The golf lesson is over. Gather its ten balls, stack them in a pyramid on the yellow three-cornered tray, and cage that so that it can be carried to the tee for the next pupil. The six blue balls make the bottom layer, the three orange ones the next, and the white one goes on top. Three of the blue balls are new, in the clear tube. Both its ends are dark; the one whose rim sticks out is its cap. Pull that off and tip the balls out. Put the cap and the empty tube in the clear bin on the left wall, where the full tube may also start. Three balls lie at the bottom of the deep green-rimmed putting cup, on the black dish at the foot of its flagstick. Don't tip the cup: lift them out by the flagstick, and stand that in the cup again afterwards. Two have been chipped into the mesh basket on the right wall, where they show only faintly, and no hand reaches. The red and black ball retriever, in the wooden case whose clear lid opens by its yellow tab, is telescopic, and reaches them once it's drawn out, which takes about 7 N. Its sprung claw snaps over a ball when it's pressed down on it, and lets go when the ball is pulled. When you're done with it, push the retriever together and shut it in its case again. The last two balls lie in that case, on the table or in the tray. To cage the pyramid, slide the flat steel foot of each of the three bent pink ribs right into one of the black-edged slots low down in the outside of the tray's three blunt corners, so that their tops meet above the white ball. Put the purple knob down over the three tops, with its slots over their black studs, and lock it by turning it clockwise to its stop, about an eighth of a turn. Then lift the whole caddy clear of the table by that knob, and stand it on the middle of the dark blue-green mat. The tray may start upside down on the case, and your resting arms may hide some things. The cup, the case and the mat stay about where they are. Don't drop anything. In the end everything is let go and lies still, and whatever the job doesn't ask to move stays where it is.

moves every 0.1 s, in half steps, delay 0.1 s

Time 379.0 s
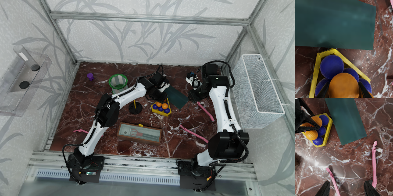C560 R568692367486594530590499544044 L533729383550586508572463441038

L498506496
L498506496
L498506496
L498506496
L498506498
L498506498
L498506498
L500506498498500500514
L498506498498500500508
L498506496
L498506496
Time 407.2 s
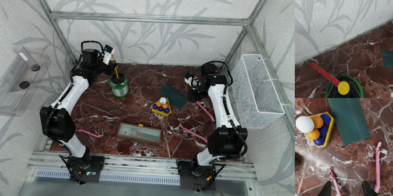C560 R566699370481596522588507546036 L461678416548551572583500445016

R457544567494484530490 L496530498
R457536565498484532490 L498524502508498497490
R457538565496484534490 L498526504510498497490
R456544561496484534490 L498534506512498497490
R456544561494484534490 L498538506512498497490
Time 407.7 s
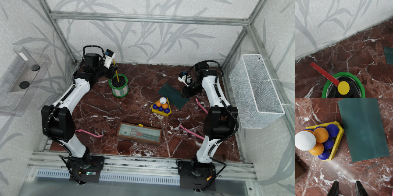C560 R558711382463592512581526552017 L460687415547551571583500445016

R454546555494484534491 L498544504510498497490
R452546556495484536493 L498550504506498498490
R451544550493484537500 L498556502
R449548546493484537500 L498562502502498500490
R447548538491484539500 L498564500
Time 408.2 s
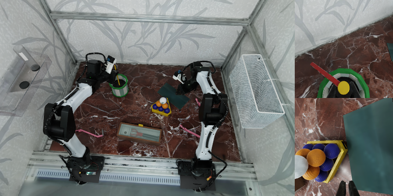C560 R551723394446584503571543556003 L460697415547551572583500445016

R448544528489486537500 L498558502
R457528515490488529500 L498540502
R460520507492490527500 L498526502504498498490
R462514503492490525500 L498516502
R462514505494492525500 L498514500
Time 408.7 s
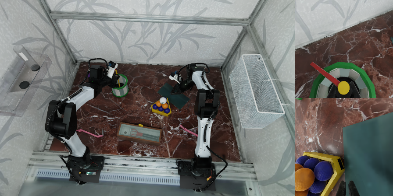C560 R546732399435576496560555558003 L460705415547551572583501445016

R466518502491492521500 L498518498
R470518496491494519500 L498518498
R474512498493494517500 L498516498
R478508496493494517500 L498516498
R478506498493494517500 L498516498
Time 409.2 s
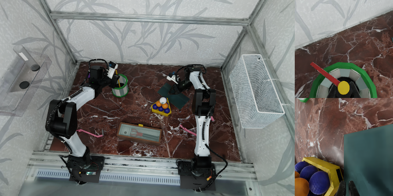C560 R542736401430571493555560559003 L460706415548551572583501445016

R478508496493496515500 L498516498
R477510494491496515500 L498516498
R481504491493496513500 L498514496
R485500491493496511500 L498512496
R487498489495498508500 L498510496
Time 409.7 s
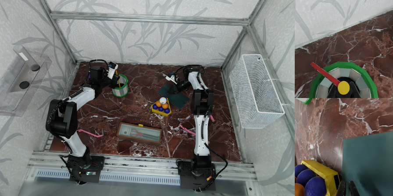C560 R540738402428568491552562559003 L460707415548551572583501445016

R489496491495498508500 L498510498
R489498491495498508500 L498510496
R489498491495498508500 L498508498
R491498493494498506500 L498506498
R494500494 L498504500
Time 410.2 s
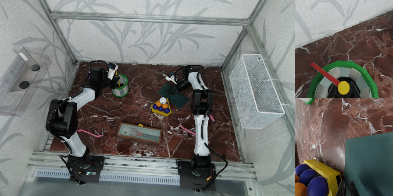C560 R539738401426566489549565558003 L460707415548550572583501445016

R496500496
hold
hold
hold
hold
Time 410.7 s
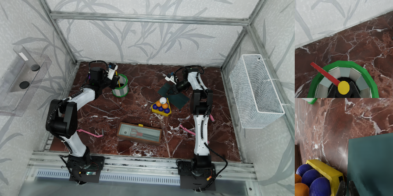C560 R539738401425565488548566558003 L460707415548549573584500445019

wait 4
L500504498498500502529
L498502498498500502529
L500502498498500502523
hold
hold
hold
R498508494502500500500 L488488479
R495516490504500500500 L475474458
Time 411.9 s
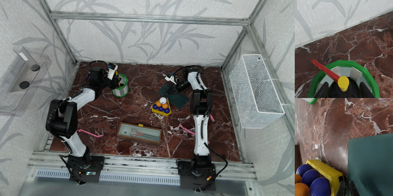C560 R539738401425565488548566558003 L460708415547550573584501446044

R493522480 L462460441
R489510483508498499500 L455438435
R486502479508498495500 L473442456506504498500
R486502473 L490464473504506498500
R483500465 L503490484500506498500
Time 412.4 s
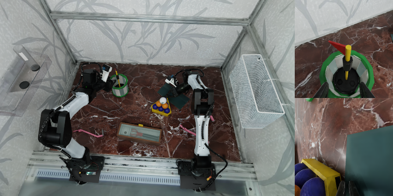C560 R538741398423564490547566559003 L453701407545550574585502447044

R483500463496498494500 L503498486
R485500463496498494500 L501494488
R485502459494498494500 L501492490
R483502453492498495500 L501490492
R480502447489498493500 L500486496
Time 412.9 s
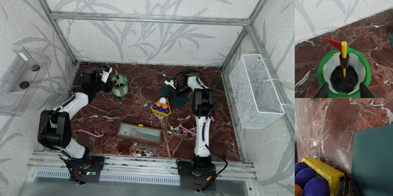C560 R537742395423564492547564561003 L454703405547552572584500445044

R480500447489498493500 L498486498
R483498455493498492500 L498490500
R487498459493498492500 L498496500
R489496461495498492500
R489496459495500492500
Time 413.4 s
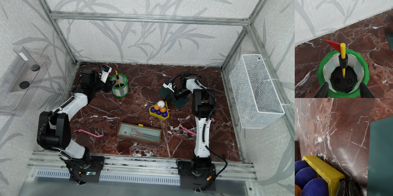C560 R534742389423563490546566559002 L453701405548550572583500445044

R489496457493500492500
R487496457493500492500
R487496459496498494500
R492496467496498494500
R494494474496500494500
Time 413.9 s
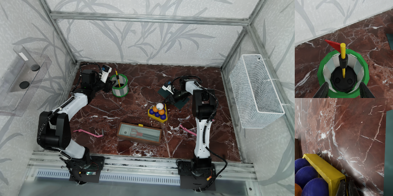C560 R532742385423563490546566559002 L453701405548550572583500445044

R508490497496500494500
R519486517496500494500
R534484534496500494500
R543492541
R550500528496500494500
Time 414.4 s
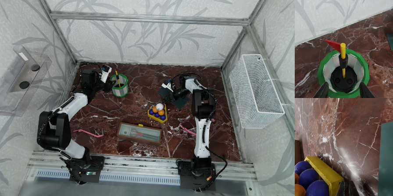C560 R534739391424564490546565560002 L453701405547550572583500445044

R543504509494500494500
R534502502494498494500
R526500504494498496500
R527500508
R528500506
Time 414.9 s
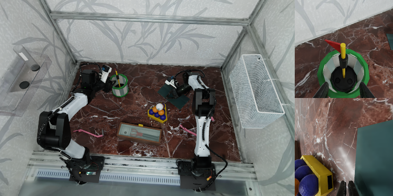C560 R539739395424564489547565560002 L453701405547550572583500445044

R528500502496500496500
R526500504
R524500504
R525502506
R520504501496500496500
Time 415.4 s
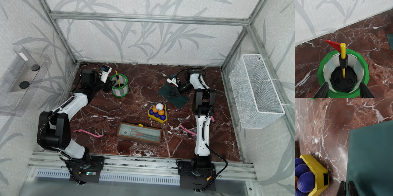C560 R542739398424564489546565560002 L453701405547550572583500445044

R518504497496500496500
R513504491496500496500
R514502493
R512502495
R512502495
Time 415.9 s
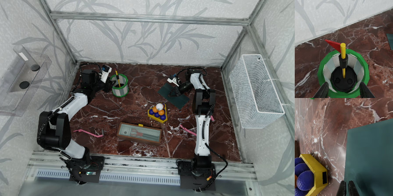C560 R543739398424564488546566559002 L453701405547550572583500445044

R512502495
R508502497
R506500498
hold
hold
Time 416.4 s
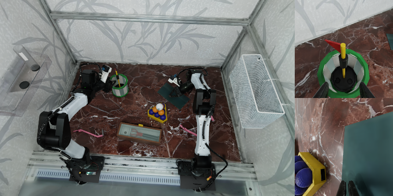C560 R544740398425565488548566559002 L453701405547550572583500445044

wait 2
R498506498
R498514498
R498520500
R498524504
R496524502
R494524494
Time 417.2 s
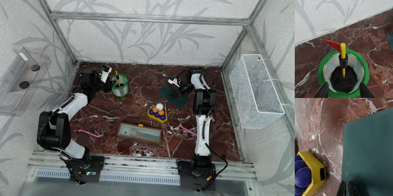C560 R544741397425565487548566558002 L453701405547550572583500445044

R491520489
R491516485
R488516479502498494500
R486516473497498492500
R484518469493498492500
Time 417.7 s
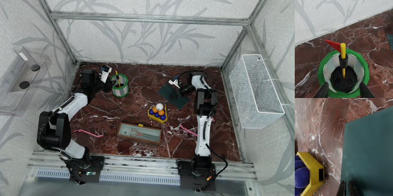C560 R544741396423563491546566560002 L453701405547550572583500445044

R482518467493498492500
R482506469491496493500
R482496471491496491500
R484462477491496491500
R484428477491496493500
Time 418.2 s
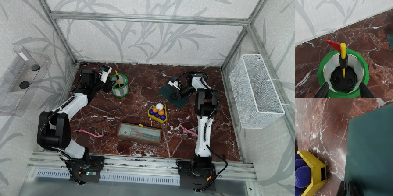C560 R543741393424564490547565559002 L453701405547550572583500445044

R487430483494498494500
R492434497
R494448504506502498500
R494460506
R494468506
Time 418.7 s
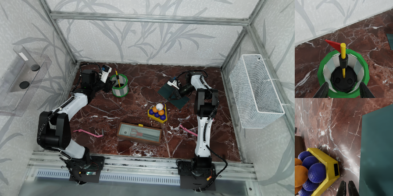C560 R542737390425565486548567557002 L453701405547550572583500445044

R495468508
R495470508506500500500
R494478506
R496488504
hold
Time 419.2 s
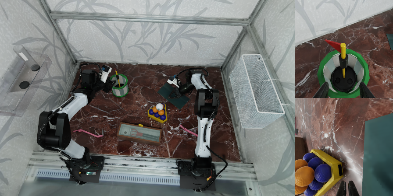C560 R541732391425565488548566558002 L453701405547550572583500445044

hold
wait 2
R507520516
R514538529
R519554539
R520580531492500501500
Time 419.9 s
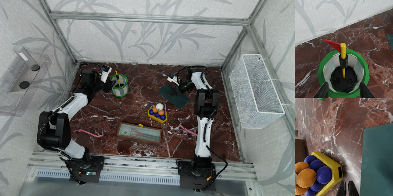C560 R542732397425566491548563561002 L453701405547550572583500445044

R519584511488500501500
R518574497490500501500
R514558493492500501500
R510552493
R508552493
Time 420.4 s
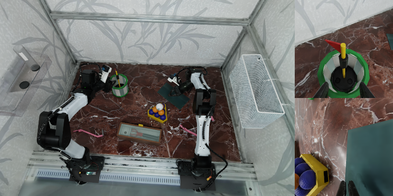C560 R543737399425566490548564560002 L453701405547550572583500445044

R508554493
R507554491
R505554488
R503554482494498500500
R500550478494498500500
R498542476
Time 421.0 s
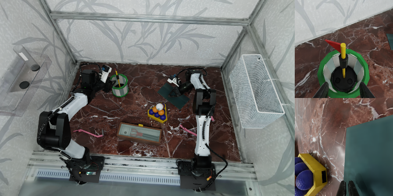C560 R543741396425565488548566558002 L453701405547550572583500445044

R496532478
R499524486
R499524480
R496524478
R494524476
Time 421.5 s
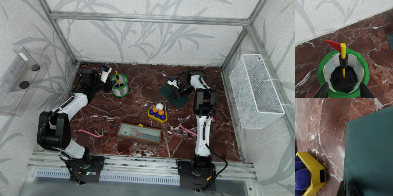C560 R543741395425565489548565559002 L453701405547550572583500445044

R492524476
R490524475
R492524476
R493524480494498498500
R495524486
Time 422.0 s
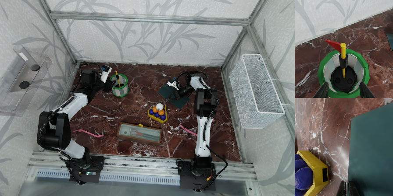C560 R542741393424565490548565559002 L453701405547550572583500445044

R495524486
R497524486
R497524486
R497524486
R497522486494500498500
R497522486494500498500
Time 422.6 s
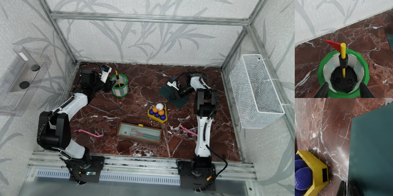C560 R542742393424565491548564560002 L453701405547550572583500445044

R497522486494498498500
R497522488492498499500
R497522486492498499500
R497522488492498499500
R497522488492498499500
R497522486492498499500
R497520488492498499500
R497520488492498499500
R497520488492498499500
R497520488492498499500
R497520488492498499500
R497520488492498499500
R497520488492498499500
R497520488492498499500
R497520488492498499500
R497520488492498499500
R497496490494498496537
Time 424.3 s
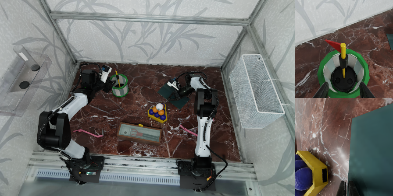C560 R542742393424565491548564560002 L453701405547550572583500445044

R499472492494500496537
R516476527515502485520
R537488566534508475500
R549486593548512470500
R559484618564516467500
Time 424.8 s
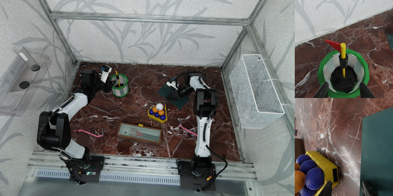C560 R540739391425565488549566556038 L453701405547550572583500445044

R568480641576518467500
R566480636572516471500
R573476649578518468500
R567474628566516475500
R572478637570518473500
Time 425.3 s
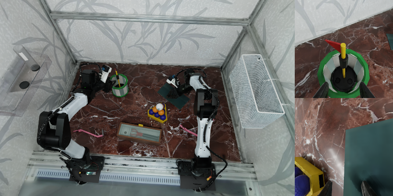C560 R542739399432573502557551565038 L453701405547550572583500445044

R577482645574520471500
R574482631566518475500
R569494617561516478500
R566508604551514480500
R560512588543514483500
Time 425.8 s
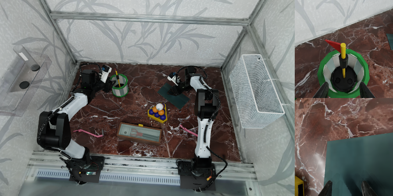C560 R545740407435575515561538570038 L453701405547550572583500445044

R558516586541514483500
R558516582541514481500
R556514578539514481500
R553514572539512479500
R551516567537512479500
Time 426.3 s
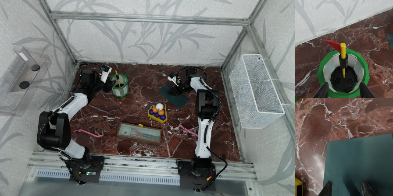C560 R545740407434574517560537570038 L453701405547550572583500445044

R546516561535512479500
R544516553533512480500
R541514547529514480500
R539514541527514480500
R541514541523514480500
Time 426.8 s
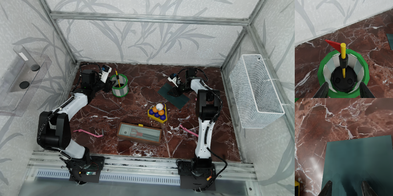C560 R545740407435572523561532573038 L453701405547550572583500445044

R539514537519514481500
R536514531517514481500
R536514529517512481500
R534514524515512483500
R531514518511512483500
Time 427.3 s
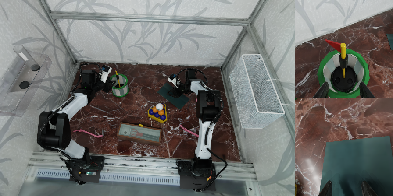C560 R544740406436572526562528574038 L453701405547550572583500445044

R529514516509512485500
R529512518509512485500
R529512518507512485500
R529512518505512488500
R531512518503512488500
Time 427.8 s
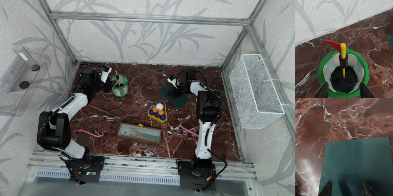C560 R544741406437572529563525574038 L453701405547550572583500445044

R531512518503510488500
R531512518505510488500
R531512518503510488500
R529512518503510488500
R529512518503510488500
R531512518505510488500
R531512518503510488500
R531512518503510488500
R529512518503510488500
R521500511503508492525
R512488505502504496525
R521488517499504484514
R532486534500504476500
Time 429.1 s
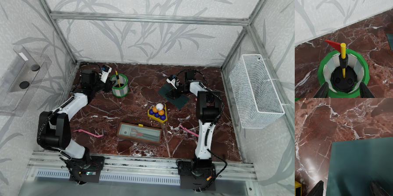C560 R543740404436573526561528574063 L453701405547550572583500445044

R543486547499504464500
R552488552501504462500
R556488554503506464500
R552488548506506470500
R549492543508506475500
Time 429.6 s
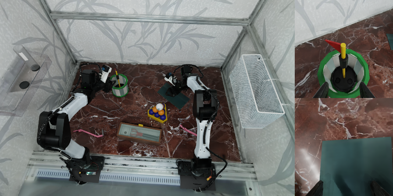C560 R544740408451585518565522573063 L453701405547550572583500445044

R547494541511506481500
R545498543513506483500
R545498543513506485500
R545502543513506487500
R545508543515508489500
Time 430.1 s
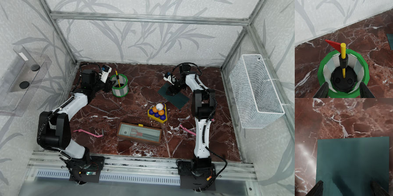C560 R545741408455588516565520574063 L453701405547550572583500445044

R545510541515508489500
R545510541515508489500
R545510541515508489500
R545510541515508489500
R545510541515508489500
R545510541515508489500
R545510541515508489500
R545510541515508489500
R545510541515508489500
R545510541515508489500
R545510541515508489500
R545510541515508489500
R545510541515508489500
R545510541515508489500
R500500500500500500500
hold
R504500504
R508500505
R508488505
R508476505
R508462503
R508446503
R513438509
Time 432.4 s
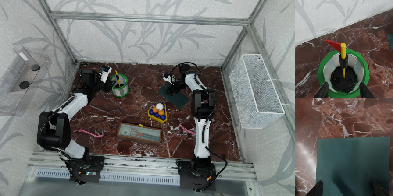C560 R545740406457589512564521573063 L453701405547550572584500445044

R517430519508504501500
R529434540518508501500
R540446553524510498500
R546454561528510496500
R549456567530510498500
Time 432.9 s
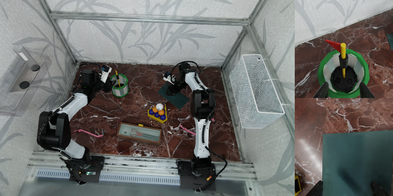C560 R546738406459591511566520573063 L453701405547550572584500445044

R547456569530510498500
R536464562528508500500
R526472556526506502500
R520476551524504504500
R519478545522504504500
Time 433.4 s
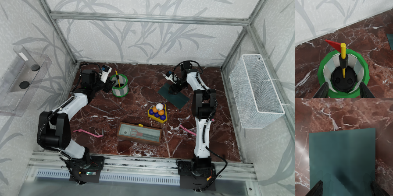C560 R549739410462591517568515572063 L453701405547550572584500445044

R521482539518504505500
R521484537518504505500
R519486539518504505500
R521482537518504505500
R521480537518504505500
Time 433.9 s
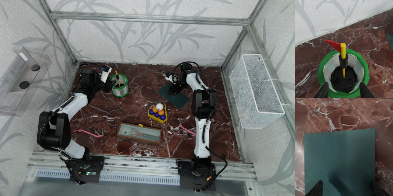C560 R549741410462591517568515572063 L453701405547550572584500445044

R521480535516504505500
R521480535516504503500
R521480535516504503500
R521480537516504503500
R519480535516504503500
R516482531514504503500
R507484518510502501500
R494486504
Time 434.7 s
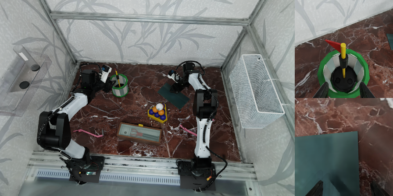C560 R553740415462589525570510571063 L453701405547550572584500445044

R490488499
R490486497
R494486498
R494486498
R494486498
R494488498
R496488500
R498488500
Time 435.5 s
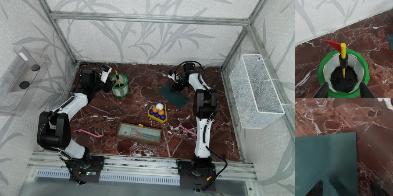C560 R553741415462589525570510571063 L453701405547550572584500445044

R500488500
R500488500
R500492500
hold
hold
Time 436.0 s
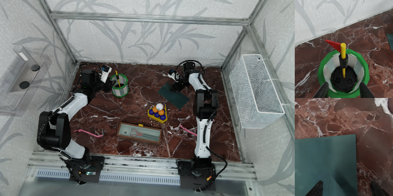C560 R553738415461589526570509571063 L453701405547550572584500445044

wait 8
R500512498
R500520500
R500522500
R500522504
R500520506
R501518508
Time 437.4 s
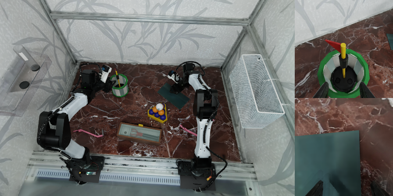C560 R552741413461589524569511571063 L453701405547550572584500445044

R498518506
R498518502
R496516496
R494512496
R491510491
